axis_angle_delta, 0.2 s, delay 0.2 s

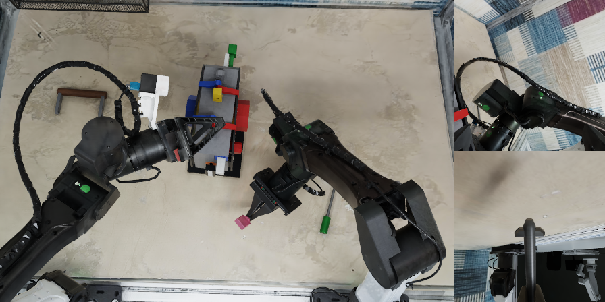R 185 -69 85, -50 55 -67, -74 -67 1, 6. L 299 22 305, 44 -89 -11, -32 -27 91, 90. Camera 33 -11 1002, 30 0 -95, 3 -100 1

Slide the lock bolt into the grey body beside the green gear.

right position: -0.5 0.3 0.1; rotation: 0.25 0.95 -0.20 4.1; gripper: 0.0
left position: -4.5 -3.1 0.5; rotation: 0.78 -0.60 0.18 16.5; gripper: 9.1
